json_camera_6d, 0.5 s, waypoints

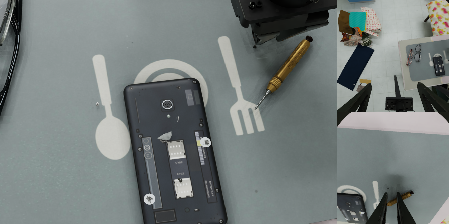R 99 -79 772, -8 42 91, 97 -19 17, 20. L -345 -82 429, -9 -4 100, 100 -3 9, 92. Camera 682, 7 -43 -90
{"right": {"position": [0.099, -0.079, 0.772], "rotation": [-0.246, -0.889, 0.386, 0.966, -0.191, 0.175], "gripper": 0.020}, "left": {"position": [-0.345, -0.082, 0.429], "rotation": [-0.031, -0.999, -0.044, 0.996, -0.035, 0.086], "gripper": 0.092}}

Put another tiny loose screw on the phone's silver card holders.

{"right": {"position": [0.092, -0.084, 0.768], "rotation": [-0.279, -0.886, 0.370, 0.957, -0.223, 0.187], "gripper": 0.020}, "left": {"position": [-0.345, -0.082, 0.428], "rotation": [-0.030, -0.999, -0.045, 0.996, -0.034, 0.086], "gripper": 0.092}}
